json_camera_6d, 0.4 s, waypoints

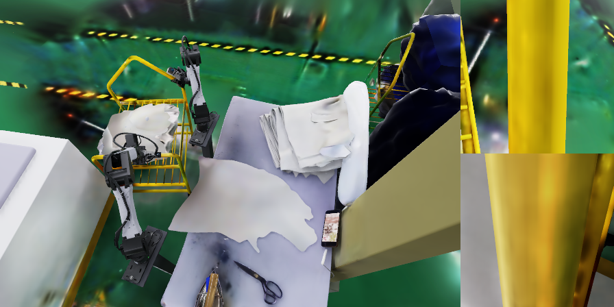R -495 14 1439, -10 7 99, 4 100 -7, 23. L -370 -483 1648, -83 -15 54, 27 -95 15, 23. Camera 1143, 1 -51 -86
{"right": {"position": [-0.495, 0.014, 1.439], "rotation": [0.995, -0.029, 0.100, 0.036, 0.997, -0.067], "gripper": 0.023}, "left": {"position": [-0.370, -0.483, 1.648], "rotation": [-0.490, -0.264, -0.831, 0.266, -0.953, 0.145], "gripper": 0.023}}

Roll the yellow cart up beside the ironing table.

{"right": {"position": [-0.440, 0.072, 1.407], "rotation": [0.979, -0.189, 0.073, 0.201, 0.950, -0.238], "gripper": 0.020}, "left": {"position": [-0.411, -0.430, 1.619], "rotation": [-0.451, -0.179, -0.874, 0.095, -0.984, 0.152], "gripper": 0.019}}
